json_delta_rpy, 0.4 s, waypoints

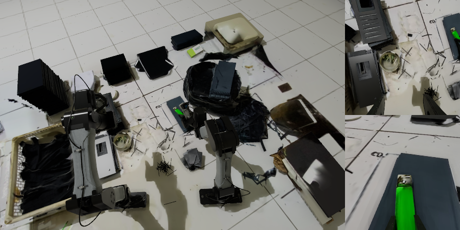R 465 -71 26, 70 54 -46, 61 -79 0, 22. L 278 252 304, 42 -7 -90, 13 -98 14, 50. Camera -92 -11 987, 50 0 -87, -4 -100 -2

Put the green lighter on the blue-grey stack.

{"right": {"position": {"x": 4.6, "y": -11.8, "z": -2.9}, "rotation": {"roll": -0.5, "pitch": 0.2, "yaw": -2.5}, "grip": 0.12}, "left": {"position": {"x": 0.3, "y": 20.1, "z": 21.9}, "rotation": {"roll": 9.2, "pitch": -4.5, "yaw": -8.0}, "grip": 0.55}}
